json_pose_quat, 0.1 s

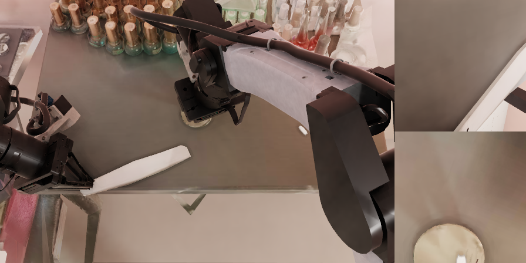R 414 -15 27, 27 12 -95, 41 -91 0, 14. L 280 169 15, -5 -67 -74, -1 -74 67, 1. Camera 3 3 703, 47 -1 -88, 1 -100 2
{"right": {"position": [0.414, -0.015, 0.027], "rotation": [0.029, -0.966, -0.208, -0.148], "gripper": 0.014}, "left": {"position": [0.280, 0.169, 0.015], "rotation": [0.361, 0.932, -0.012, -0.023], "gripper": 0.001}}

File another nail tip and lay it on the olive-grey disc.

{"right": {"position": [0.423, -0.028, 0.082], "rotation": [0.045, -0.956, -0.245, -0.156], "gripper": 0.033}, "left": {"position": [0.275, 0.172, 0.006], "rotation": [0.348, 0.937, -0.013, -0.035], "gripper": 0.003}}
